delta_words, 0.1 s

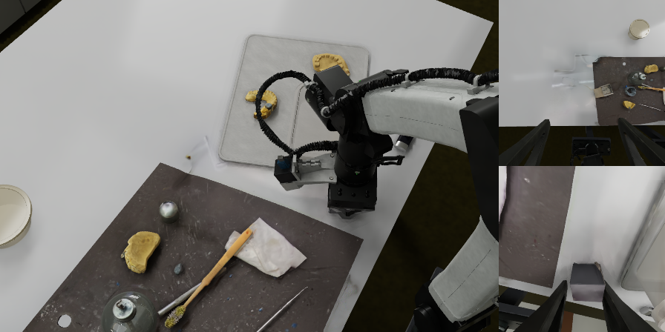R 154 755 402, 4 100 -2, 11 2 99, 46. L -232 463 -83, -41 88 24, 51 0 86, 94. Camera 776, 0 85 53, 100 0 0

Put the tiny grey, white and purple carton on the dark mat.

R left 6 away 4 tipaway 1 tipleft 2
